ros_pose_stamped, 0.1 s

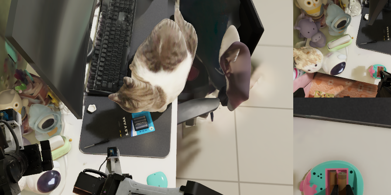R 238 86 39, 41 -5 -91, -8 -100 1, 11. L 275 278 307, 48 -1 -88, 2 -100 2, 95. Camera -2 30 1101, 43 -7 -90, -15 -99 0
right_pose: {position: {x: 0.2384, y: 0.0858, z: 0.0388}, orientation: {x: 0.977, y: -0.040, z: 0.208, w: 0.016}}
right_gripper: {position: 0.0107}
left_pose: {position: {x: 0.2753, y: 0.2778, z: 0.3070}, orientation: {x: 0.969, y: 0.012, z: 0.247, w: 0.006}}
left_gripper: {position: 0.0946}

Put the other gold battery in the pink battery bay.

right_pose: {position: {x: 0.2386, y: 0.0860, z: 0.0392}, orientation: {x: 0.977, y: -0.039, z: 0.209, w: 0.015}}
right_gripper: {position: 0.0248}
left_pose: {position: {x: 0.2753, y: 0.2778, z: 0.3070}, orientation: {x: 0.969, y: 0.012, z: 0.247, w: 0.007}}
